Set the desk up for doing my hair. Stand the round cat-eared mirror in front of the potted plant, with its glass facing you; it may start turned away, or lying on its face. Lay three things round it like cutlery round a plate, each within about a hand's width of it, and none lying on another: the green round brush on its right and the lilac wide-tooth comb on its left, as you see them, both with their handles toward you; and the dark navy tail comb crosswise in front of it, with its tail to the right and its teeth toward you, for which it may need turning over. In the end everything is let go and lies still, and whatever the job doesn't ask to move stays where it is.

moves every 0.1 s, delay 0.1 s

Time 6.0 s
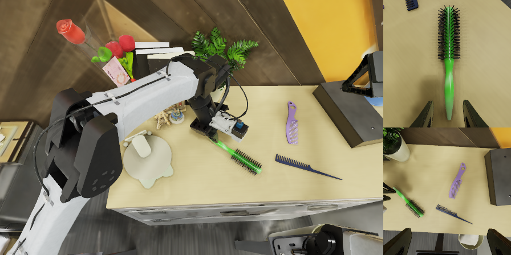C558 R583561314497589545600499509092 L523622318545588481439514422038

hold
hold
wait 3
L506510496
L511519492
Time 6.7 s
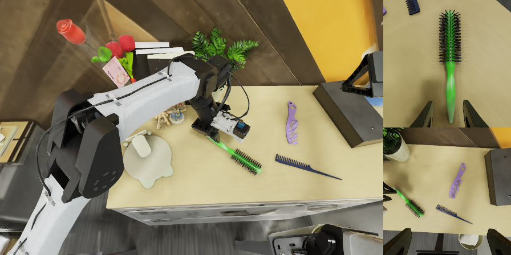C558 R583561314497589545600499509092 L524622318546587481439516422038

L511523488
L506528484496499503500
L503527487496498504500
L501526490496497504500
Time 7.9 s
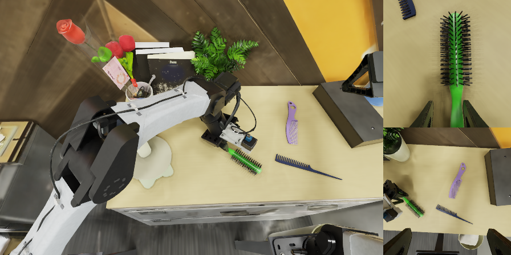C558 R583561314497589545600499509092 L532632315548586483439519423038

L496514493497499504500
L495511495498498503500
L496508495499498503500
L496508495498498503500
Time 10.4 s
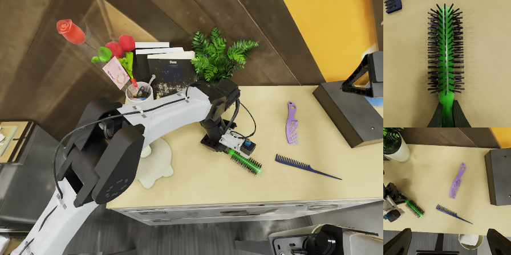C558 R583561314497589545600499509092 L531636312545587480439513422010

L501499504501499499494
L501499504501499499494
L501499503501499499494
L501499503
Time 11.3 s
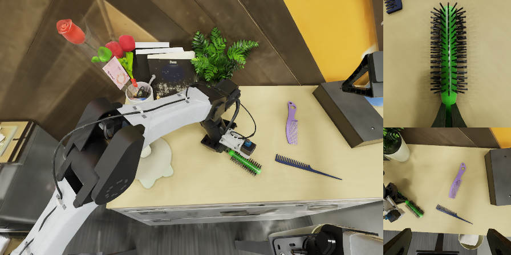C558 R583561314497589545600499509092 L531636313546587480439514422007

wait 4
R494506501498500504500 L500489502
R488513502497499508500 L500478502
R482519503495498512500 L503465503500494502494
R478521504494498514500 L508453507500489502494
R482513503496499511500 L515454509500484500494
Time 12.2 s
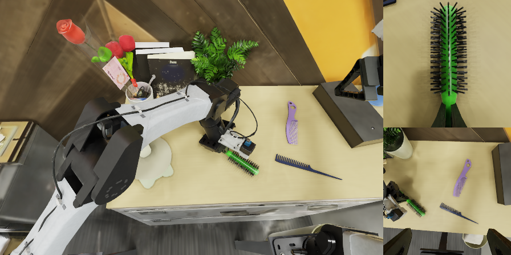C558 R581566314491591541599505509092 L529634312540589480441508420007

R487506503499499508500 L521460508500480498494
R491500502501499505500 L519472503498478499494
R493500501501499503500 L518475503497477500494
R494499501 L520475506498476498494
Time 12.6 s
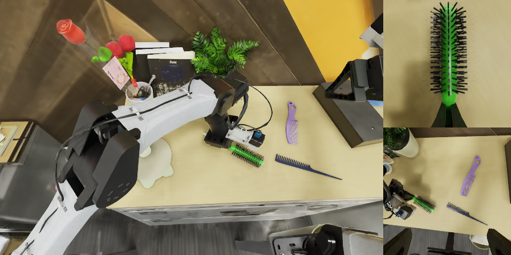C558 R578568315486591539599512509092 L531630314537592487457505410007

R495499501 L520476507498475497494
R496499501 L519482506497475498494
R498499500 L519482505497475497494
L520483506498474496494
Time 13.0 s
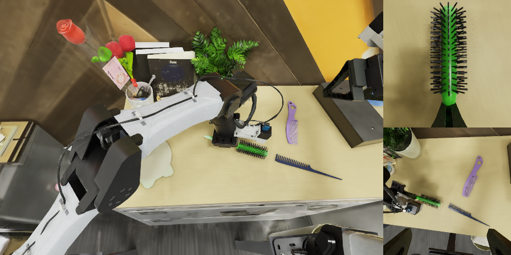C558 R577568315484591539599513510092 L533629315536593495481502402007

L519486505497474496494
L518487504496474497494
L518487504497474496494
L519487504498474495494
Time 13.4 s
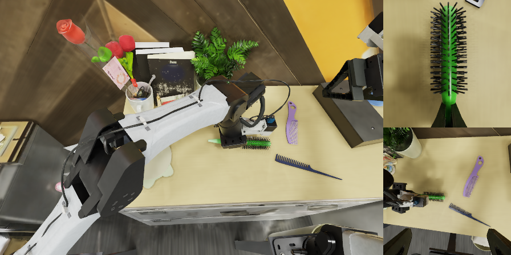C558 R577568315484591539599514510092 L536628317534594503507501400007

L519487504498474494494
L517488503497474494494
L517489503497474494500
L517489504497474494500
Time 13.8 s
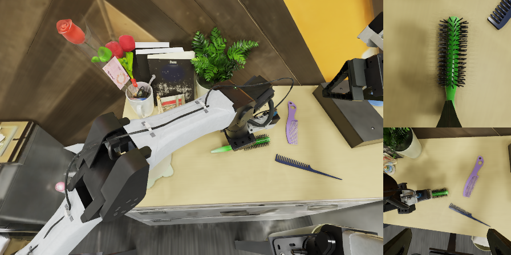C558 R577568315484591539599514510092 L539628318534593512532500405000

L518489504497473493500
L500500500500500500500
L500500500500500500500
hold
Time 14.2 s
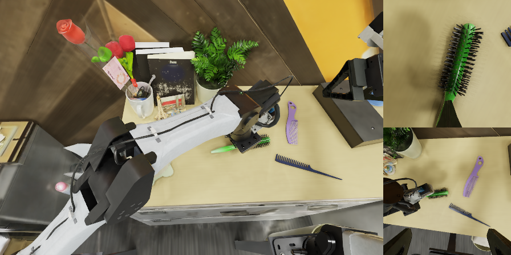C558 R577568315484591539599514510092 L541630318531594516549499413000

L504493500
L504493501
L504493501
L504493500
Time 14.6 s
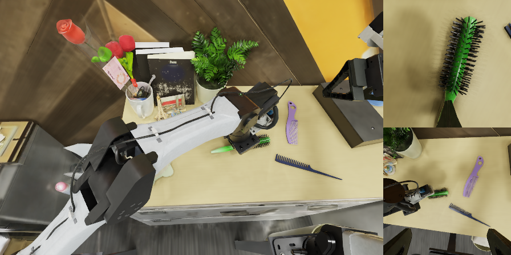C558 R577568315484591539599514510092 L540630318530594516548500412000

L499479499499500497514
L493466497500498497512
L494464497500498497507
R494510506497501501488 L487453501501492496511
R487519511494503502488 L480446504501485495511
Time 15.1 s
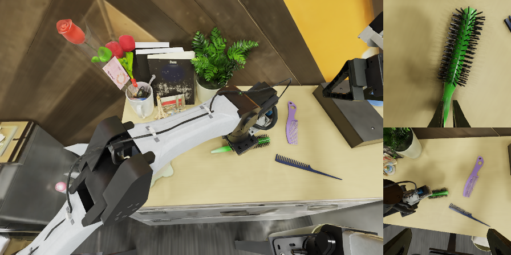C558 R577568315483590539599514510089 L538629316528595514549499413015

R489519510493504502494 L480452505501485495506
R488527512490506502487 L480458508501484495512
R485532515489507501487 L478466507501483496512
R483534515488507500494 L478472505500483497506
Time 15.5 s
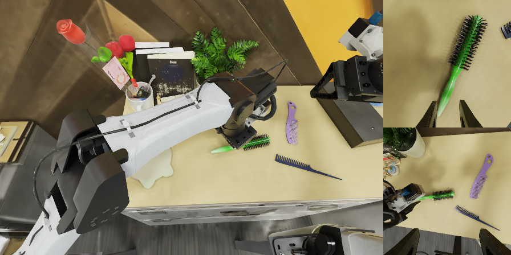C558 R571573318480592535598518509071 L532620317527595518560498420032

R483537512487509499487 L478470506501482496512
R483537511488510498487 L479468507501481496512
R483536509488509498494 L480468507502481495506
R483538507488509497487 L478469506502481495512
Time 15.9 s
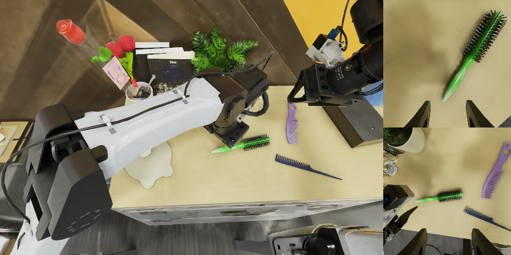C558 R562584322480595525598519503056 L525617317523595520573497432046

R482539506488510496487 L476471505502481495512
R482538504489510496494 L478471507502481495506
R482539502490510495500 L477471507502481495512
R482540500490510494500 L475472506502481496512
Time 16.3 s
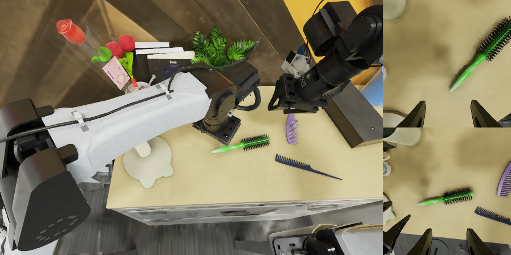C558 R554594323483597516598518495043 L518613318520595524584496446060

R482539498490509493500 L475474504502482496506
R483540496490509492500 L473474503503481496512
R483540495491509492500 L472475503502481496512
R484540494492509492500 L473476504503481496506
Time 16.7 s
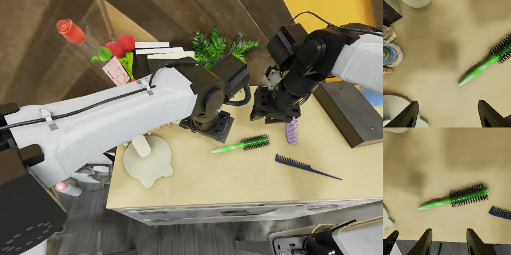C558 R546606322487599508598514489043 L511611318516595527592496461078

R485540491492509491500 L471477504503481496510
R485541489493509490500 L470478502503481497510
R486539489494509490500 L471478503503481496505
R495528493494529492500 L466477502503479496500
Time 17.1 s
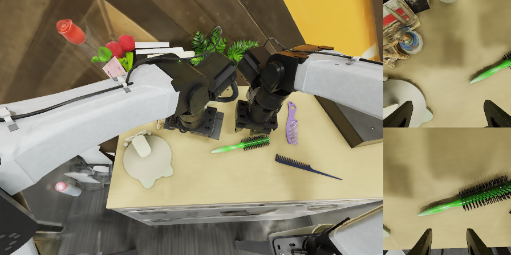C558 R538617318493600502598507483043 L502608318511595530598496479090

R503516498496548494500 L460478500503476497500
R507509502498559495500 L458479499503476497500
R507508502498558496500 L462481498503477497500
R506508501498552496500 L467483498503480498500
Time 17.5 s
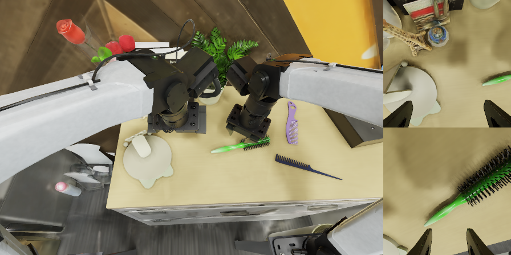C558 R536620317496600500584503445043 L491606318505595532600495500090

R506507501498536496500 L478486498503486498500
R506507501498530496500 L481487498503489498500
R506507502499526496500 L482487498503490498500
R506507502499524496500 L482486499503491498500
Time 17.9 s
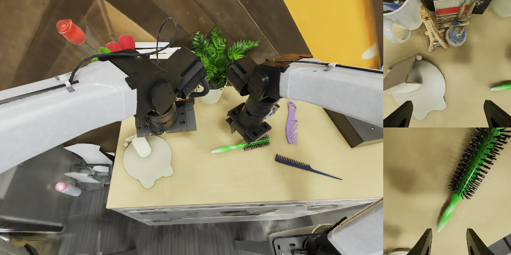C558 R536621317496600500557502418043 L484605316500594533599495514090

R506507501499521496500 L484485500503491498500
R506507501499519496500 L485486499503492498500
R506507501499517496500 L486487498503493499500
R506507502499517496500 L485488498502493499500
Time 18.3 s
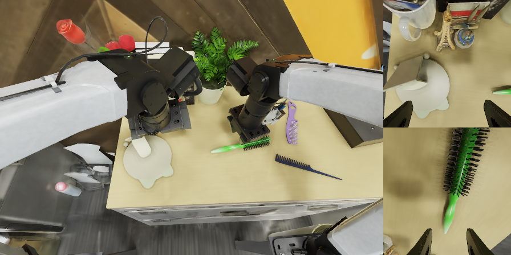C558 R536621317496600500539501408043 L480604316498594534597494522090

R506507502499516496500 L486487499502493499500
R506507501499512496500 L488488499502495499500
R506507502499508496500 L491488499503497499500
R506507501499504495500 L493488499503498499500
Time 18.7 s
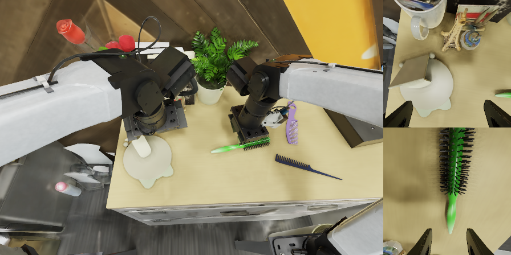C558 R536621317496600500527501404043 L478604316496594533596494526090

R506507501499502495500 L494488500503498499500
R506506502499501495500 L495488501503498499500
R506506502499501496500 L495488501503498499500
R505505502500501496500 L496490501
